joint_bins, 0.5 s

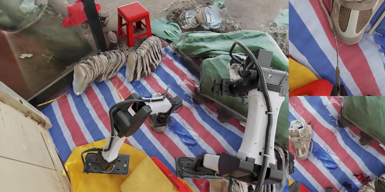R joints -14 77 99 -85 -5 -10, 267 -281 476, 47 -2 -88, -4 -100 1, 92. L joints -49 120 77 -54 0 -63, 227 -32 151, -6 8 -99, 25 -96 -9, 3. Camera -109 38 1011, 53 3 -85, 4 -100 0

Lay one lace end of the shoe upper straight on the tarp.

128 128 128 128 128 128 255 155 116 135 110 128 190 0
